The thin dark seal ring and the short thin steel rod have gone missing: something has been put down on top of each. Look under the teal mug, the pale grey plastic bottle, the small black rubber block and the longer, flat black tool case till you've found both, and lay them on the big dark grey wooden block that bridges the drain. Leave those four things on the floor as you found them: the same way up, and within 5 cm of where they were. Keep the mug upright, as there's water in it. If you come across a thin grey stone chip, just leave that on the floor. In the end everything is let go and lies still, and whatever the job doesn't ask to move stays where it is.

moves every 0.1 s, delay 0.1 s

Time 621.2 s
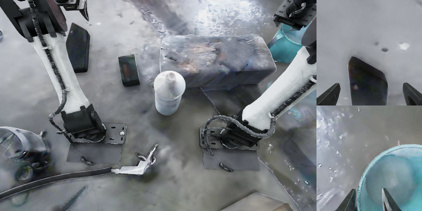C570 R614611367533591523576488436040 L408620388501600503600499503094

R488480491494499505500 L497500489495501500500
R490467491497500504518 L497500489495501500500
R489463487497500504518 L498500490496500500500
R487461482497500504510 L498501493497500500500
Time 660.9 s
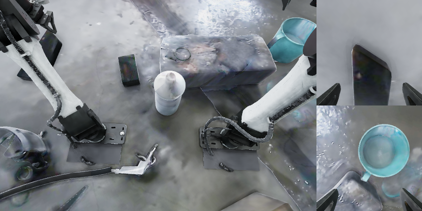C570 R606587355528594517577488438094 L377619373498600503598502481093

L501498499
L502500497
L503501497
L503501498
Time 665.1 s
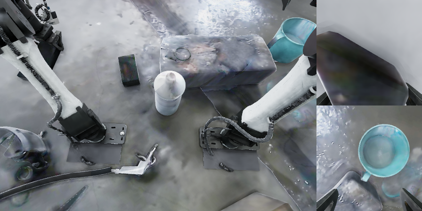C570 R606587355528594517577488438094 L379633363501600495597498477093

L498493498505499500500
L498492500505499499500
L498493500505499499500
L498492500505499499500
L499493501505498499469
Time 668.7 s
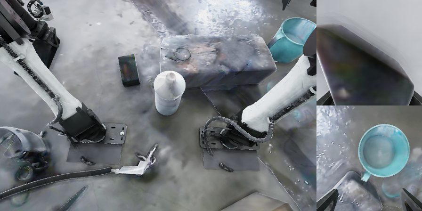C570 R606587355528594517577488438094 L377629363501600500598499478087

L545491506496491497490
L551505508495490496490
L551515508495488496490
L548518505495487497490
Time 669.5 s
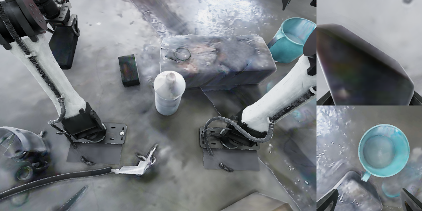C570 R606587355528594517577488438094 L402622371501600498600499493087

L519529502498491500490
L513532501498493500490
L509532501499496500490
L507532502
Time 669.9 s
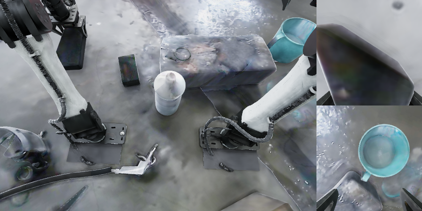C570 R606587355528594517577488438094 L407626372500600497600500500087

L505534500
L504529500498499499514
L504525500498499499508
L504522499497499499507
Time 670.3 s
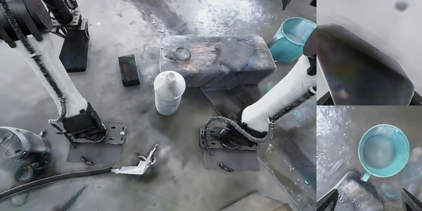C570 R606587355528594517577488438094 L408629372500600498600500501090

L505522499498499499500
L505522500
L506522500498499498500
L506504499497500498500
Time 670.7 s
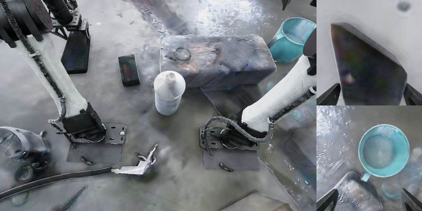C570 R606587355528594517577488438094 L407630372499600498600501502093

L505486498497500498500
L507463495497499498500
L510444492498499498500
L524439479498497498500
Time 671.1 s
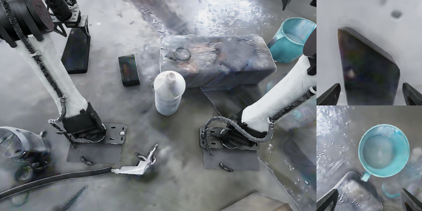C570 R606587355528594517577488438094 L408625374499600499600501502093

L537437468499496498500
L546437460501495498500
L549443456501494498500
L546454457500493497500
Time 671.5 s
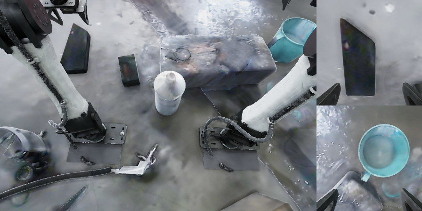C570 R606587355528594517577488438094 L418605369497600504600502504093

L542463460499492497500
L539476463498492497500
L537484464498493497500
L536493464498493498500
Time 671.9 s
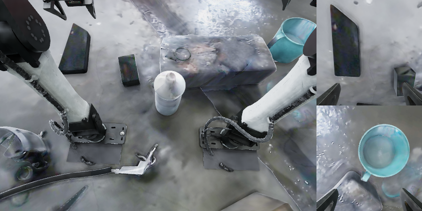C570 R606587355528594517577488438094 L430593361497600508600502508093

L535498466499493498500
L533504467500493499500
L531508471502493499500
L529513475503493500500
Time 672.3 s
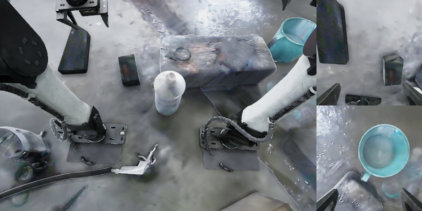C570 R606587355528594517577488438094 L444593348498600506599501512093

L527516481505492500500
L526517484506492500500
L526518485507492500500
L526517485508492501500
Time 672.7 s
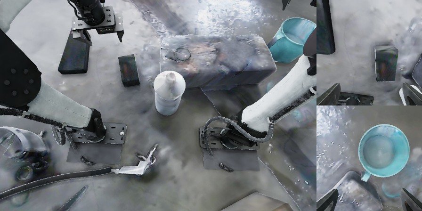C570 R606587355528594517577488438094 L454598338498600506599501515093

L526517485508492501500
L516511493507493500500
L513512497506493500500
L511512500506493500500
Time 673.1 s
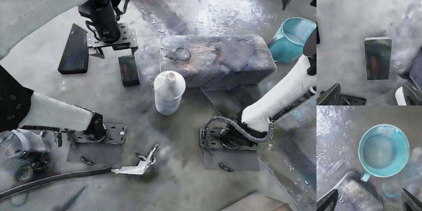C570 R606587355528594517577488438094 L461604331496600509598502517093

L513515497505495500500
L510510499505496500500
L505509504505496500500
L502508508505497500500
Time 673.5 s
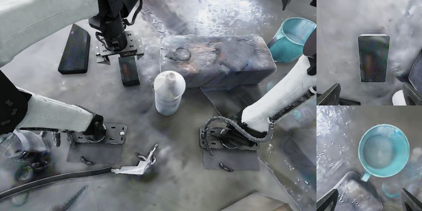C570 R606587355528594517577488438094 L465608329495599511598502522093

L501510508504498500500
L501510507
L502510506
L502511506
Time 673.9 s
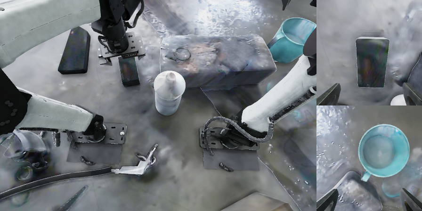C570 R606587355528594517577488438094 L466611330496599513597501524093

L502512506
L501511505
L500510504
L499508503
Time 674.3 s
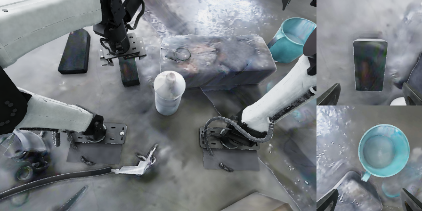C570 R606587355528594517577488438094 L467612331497599515597500524093

L499508503
L499507502
L499508502
L499506501
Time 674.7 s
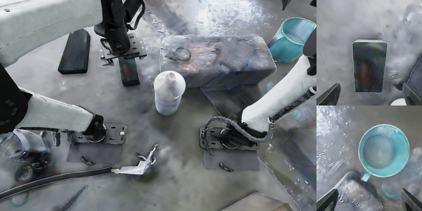C570 R606587355528594517577488438094 L467613331496599515597500524093

L499504501
hold
hold
hold
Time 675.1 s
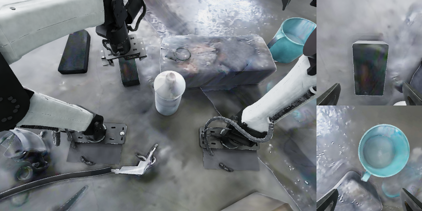C570 R606587355528594517577488438094 L466614332495599515597501524093

hold
L499513499499502500500
L498525498499504500500
L498535499499504500500
L500537502501504499500
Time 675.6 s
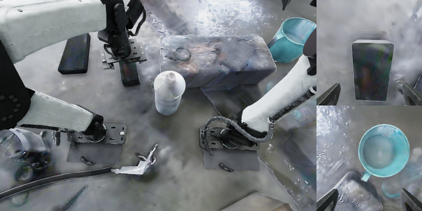C570 R606587355528594517577488438094 L466618331495599514597502524093

L502530507503503498500
L504524509504503498500
L504512511504503497460
L504504510503502498460
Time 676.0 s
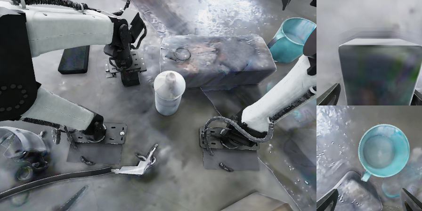C570 R606587355528594517577488438094 L465630329494599512598504522084

L502499508502502498474
L501498506502502499485
L501498506502502499485
L501499505502502499484
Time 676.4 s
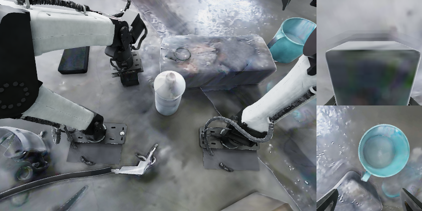C570 R606587355528594517577488438094 L465631330495599513598503521065

L501482505
L501465505
L494449502
L487435499
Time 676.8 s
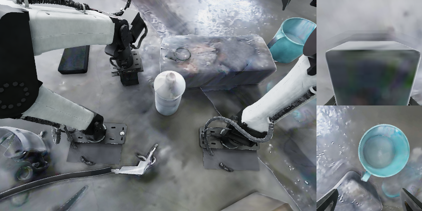C570 R606587355528594517577488438094 L466629330495599513598503519065

L473445490
L464462480
L458480473497500500490
L459490470496501500490
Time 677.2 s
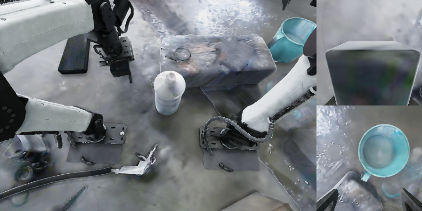C570 R606587355528594517577488438094 L458615332495598519598501522065

L461494469496502499490
L464493471497503498490
L466491474499504497490
L467492475499505497490
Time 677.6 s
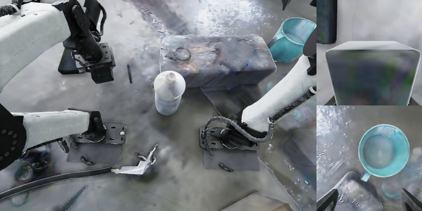C570 R606587355528594517577488438094 L445615325493599515597503524065

L469493475499505497490
L471495476499506497490
L484495481500506497490
L489500484501506497490
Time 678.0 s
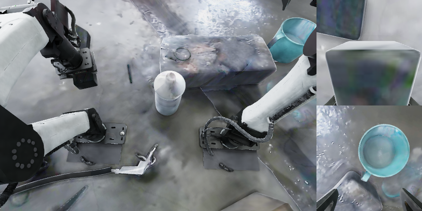C570 R606587355528594517577488438094 L431615320493599514596504526065

L492503487501506496490
L490505488502504496490
L493501494503503497490
L497501500505504497490
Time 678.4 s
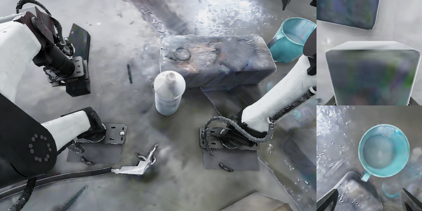C570 R606587355528594517577488438094 L425618313494599509597504524065

L499501504506503497490
L499502504506502497490
L500502504506501498490
L500501504506501498490
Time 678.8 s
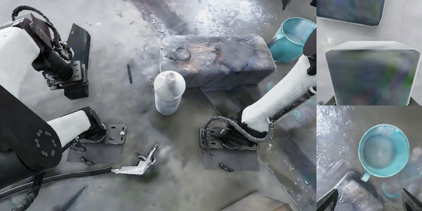C570 R606587355528594517577488438094 L423621312495599509598503521065

L499501504506501497490
L499501504506500497490
L500500505506500497490
L503498506505501497490
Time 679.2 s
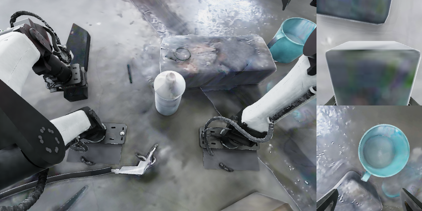C570 R606587355528594517577488438094 L421623311495599510598503521065

L503496507505501497490
L504495507505500497490
L504495506505500497490
L504495506505499497490
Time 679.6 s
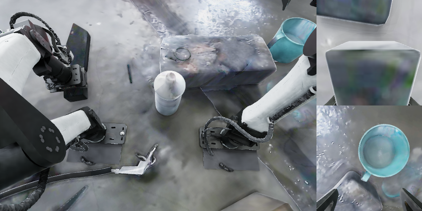C570 R606587355528594517577488438094 L421624311494599511598503520065

L504495505504499497490
L504495505504499498490
L502495504503499499490
L501496503503499499490
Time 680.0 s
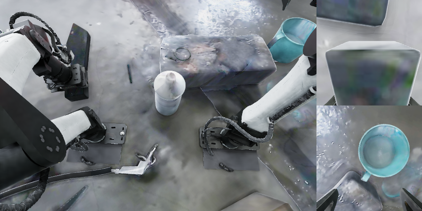C570 R606587355528594517577488438094 L422624312497599512598501520065

L500496503
L500496502
L499497502
L499498501
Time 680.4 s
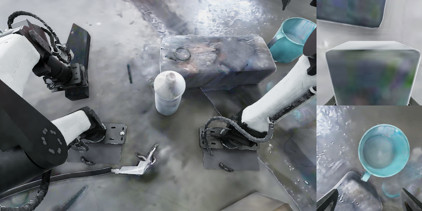C570 R606587355528594517577488438094 L422623312498599514598499520065

hold
hold
hold
hold
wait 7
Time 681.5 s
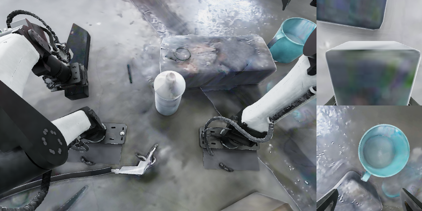C570 R606587355528594517577488438094 L422623313497599515598500521065

hold
R486500498500498501500
R472501495500495502500
R459501493499493502493
R452496493501492502493
R452492493502492502493
R454493491502493502500
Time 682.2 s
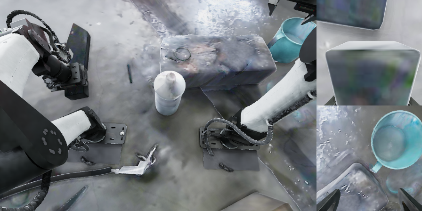C570 R594589354525596516583488445087 L422623313497599515598500521065

R454496490501494503494
R454498488500494503500
R453498488499494503494
R453498486499494503500
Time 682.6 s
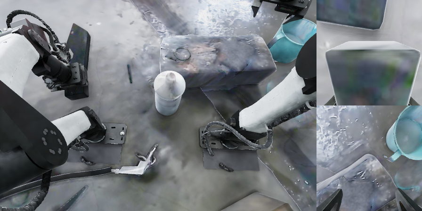C570 R580588352521596519588490454080 L422623313497599515598500521065

R454498486498495503495
R454499483498495504500
R455500483497495503494
R455500482497495503500
